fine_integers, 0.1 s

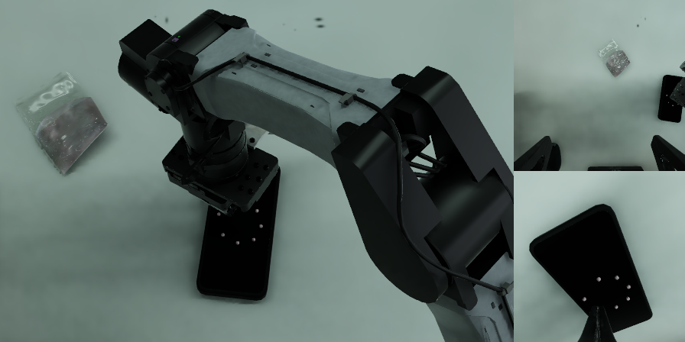R 286 26 47, -9 -7 -99, -58 -81 10, 2. L 267 273 306, 45 1 -89, -1 -100 -2, 95. Camera -83 17 823, 47 -3 -88, -6 -100 0
28626,2649,4655,29054,-9334,-954,237,26701,27338,30643,-30425,236,-7198,9460

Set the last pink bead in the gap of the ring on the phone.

29612,3368,4724,29477,-10610,-194,0,26695,27337,30651,-30426,227,-7201,9460
